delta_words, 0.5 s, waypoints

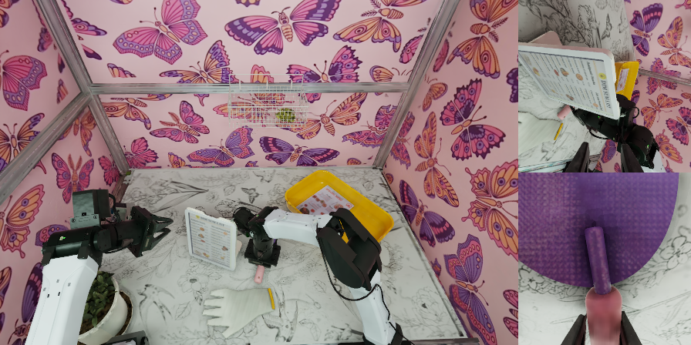R 24 833 398, 0 100 0, 96 0 -27, 23. L -223 579 379, 56 58 59, 32 -81 49, 24. Camera 852, 1 71 70, 100 -2 0

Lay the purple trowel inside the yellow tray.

R right 15 up 20 away 22 tipaway 0 close 23 L right 0 open 1
